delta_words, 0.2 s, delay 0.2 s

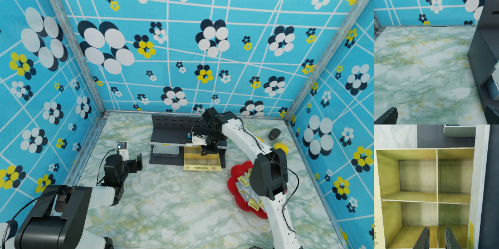R 97 718 471, -30 95 0, 3 1 100, 16. L -244 715 448, 1 40 92, 100 -1 -1, 93. Camera 797, 2 74 67, 100 -3 0

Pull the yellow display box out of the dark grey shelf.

R left 1 down 20 ccw 1 close 11 L right 0
